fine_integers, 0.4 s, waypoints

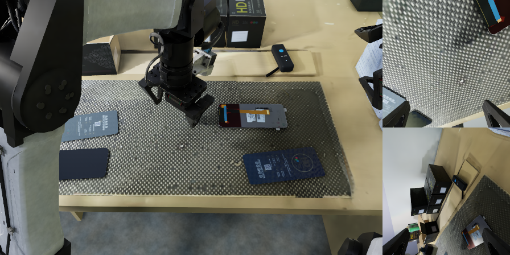R 358 -301 196, 87 23 -43, -35 -32 -88, 93. L 328 46 79, 3 6 -100, -60 -79 -7, 94. Camera -90 2 559, 61 2 -79, 2 -100 -1
35774,-30067,19619,-18429,11151,-9415,9339,32818,4637,7937,-29131,9794,-58,9392

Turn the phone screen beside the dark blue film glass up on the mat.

35870,-30036,19584,-18459,11091,-9391,9460,34950,-3329,7937,-24469,20883,-281,9460
